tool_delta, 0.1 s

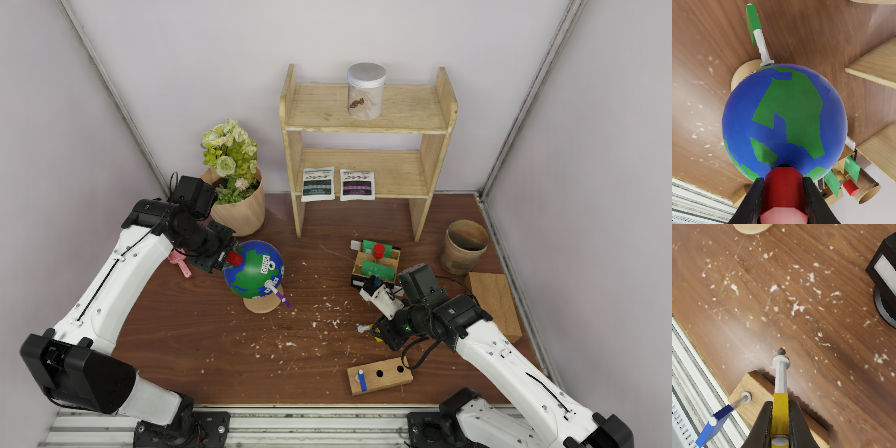R 91 744 304, -53 82 19, 66 26 71, 9. L -243 648 437, 26 92 28, 44 -37 82, 28. Camera 883, 0 77 64, 100 0 0

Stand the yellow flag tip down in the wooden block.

R465502480488482503491 L500500500500500500486
